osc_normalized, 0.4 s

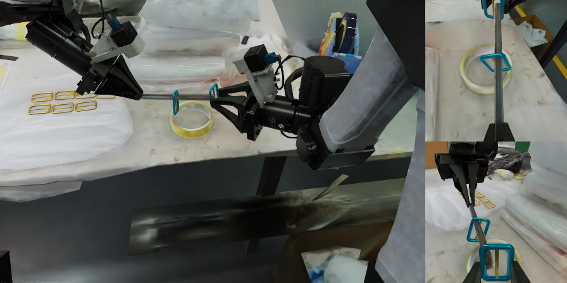R 370 -36 92, 46 88 -15, 89 -46 3, 28. L 393 122 80, -13 -78 -61, -99 16 1, 7. Camera -74 -12 484, 66 -2 -75, 0 -100 3

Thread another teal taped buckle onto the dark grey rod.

[0.002, 0.040, -0.005, 0.016, 0.060, 0.348, 1.00, 0.000, 0.000, 0.000, 0.000, 0.000, 0.000, 1.00]
